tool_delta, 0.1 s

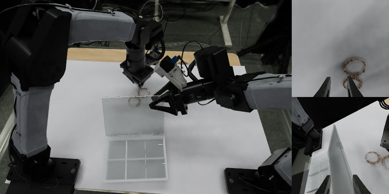R 17 449 269, -91 42 0, 19 41 89, 38. L -40 540 405, -2 100 0, 74 1 -67, 29. Camera 579, -2 84 54, 100 2 0

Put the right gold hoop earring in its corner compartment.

R495490496507501502499 L499505506499499502499
